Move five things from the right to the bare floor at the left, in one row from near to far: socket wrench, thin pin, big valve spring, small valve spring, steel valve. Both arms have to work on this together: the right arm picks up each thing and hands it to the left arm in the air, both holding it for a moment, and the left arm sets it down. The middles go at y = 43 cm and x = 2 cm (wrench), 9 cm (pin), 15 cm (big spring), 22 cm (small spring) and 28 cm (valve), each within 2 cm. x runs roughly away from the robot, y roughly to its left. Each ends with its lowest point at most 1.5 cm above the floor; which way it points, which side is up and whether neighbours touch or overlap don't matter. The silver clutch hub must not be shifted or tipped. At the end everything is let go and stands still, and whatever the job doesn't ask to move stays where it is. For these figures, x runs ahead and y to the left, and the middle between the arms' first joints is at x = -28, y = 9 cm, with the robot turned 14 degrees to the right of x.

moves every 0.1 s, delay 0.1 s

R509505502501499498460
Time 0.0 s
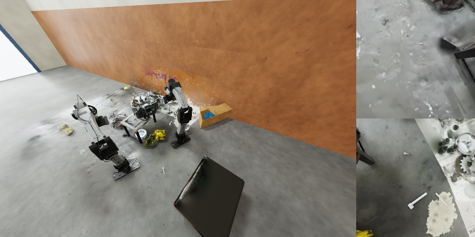C545 R479651460472587542583500555092 L352653382476589540585499552092

R519511505503498496460
R527514507505496494469
R530512506507494493487
R530510505508492493494
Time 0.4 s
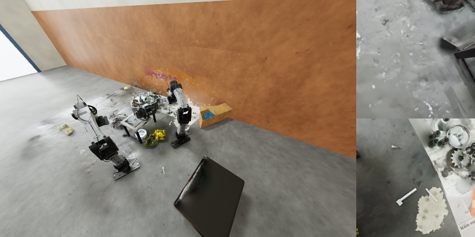C545 R485657463477588542583496555044 L352653382476589540585499552092

R530511505509492493500
R529512505508491493500
R527511504507491493500
R517506503506492495500
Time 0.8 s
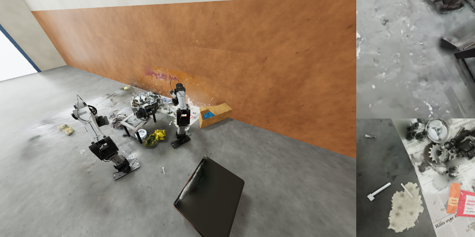C545 R495662465482587546581487557041 L352653382476589540585499552092

R513504502506492496500
R512503502506493497500
R513502502506495497500
R510502502505495498500
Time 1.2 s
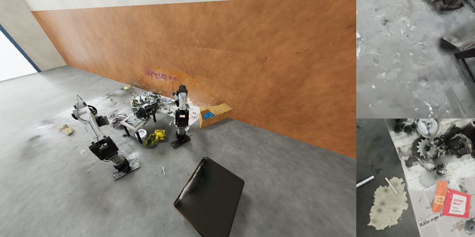C545 R503666467485586548576479561041 L352653382476589540585499552092

R506499501504496499500
R504498501504497499500
R504497501504497500500
R505499501504498500500
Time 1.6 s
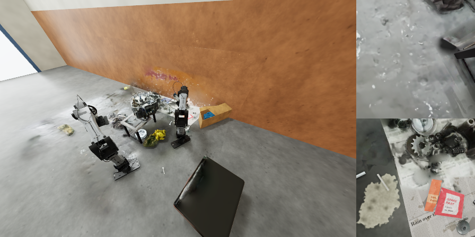C545 R506668467485586549574476563041 L352653382476589540585499552092

R506499501504498500500
R505499501504498499500
R504497501504498500500
R501495500504498500500
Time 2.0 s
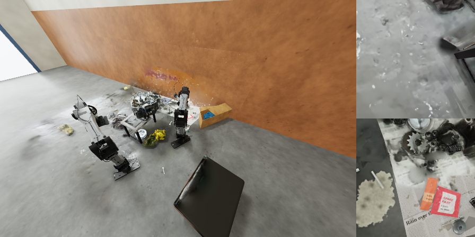C545 R508670468486585550573474564041 L352653382476589540585499552092

R500494500504498501500
R499494500503499501500
R498494500503499502500
R498494500503500502500
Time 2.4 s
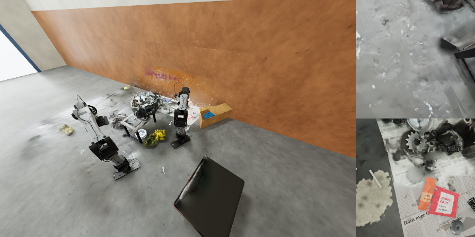C545 R509670468486585551572473564041 L352653382476589540585499552092

R499495500
R499497499
hold
hold
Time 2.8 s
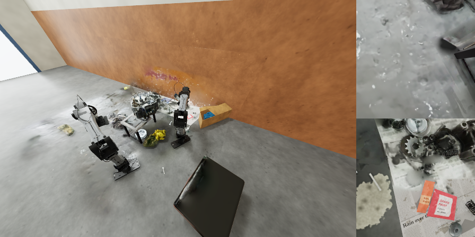C545 R508668468485584553572472564041 L352653382476589540585499552092

hold
hold
R494509499497506502485
R488518498494511504485
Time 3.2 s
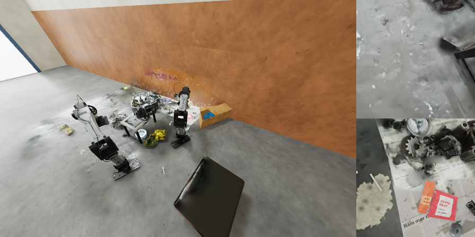C545 R508668468485584553572473564037 L352653382476589540585499552092

R483526496490517506493
R483529496489522507500
R485530497489525507500
R486531497489526507500
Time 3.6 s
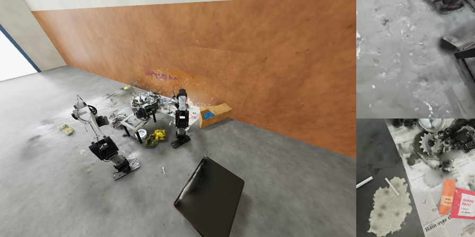C545 R501676467485587547581483557027 L352653382476589540585499552092

R487533498488527507500
R486534498488527507500
R486535497488527507500
R485534496488527506500
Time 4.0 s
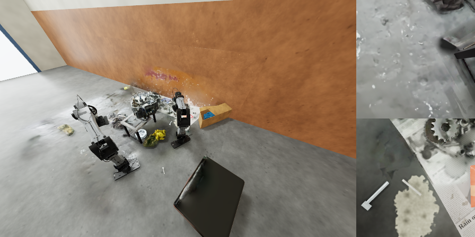C545 R495686465487591540592496539027 L352653382476589540585499552092

R485534496488527506500
R484534496488527505500
R484533495489527505500
R483531495490526505500
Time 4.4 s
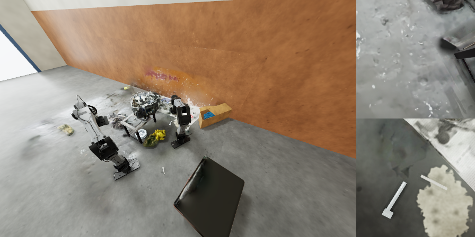C545 R488697464487594532598508516027 L352653382476589540585499552092

R490522496492520503500
R491519496493518501500
R491517498494516501500
R490518497494514500500
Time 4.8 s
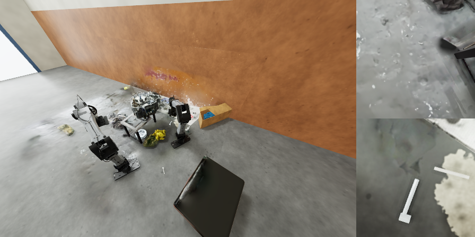C545 R483703462487596526599514497027 L352653382476589540585499552092

R492517497495513500500
R496512498497509499500
R497510498497508498500
R497510498497507498500
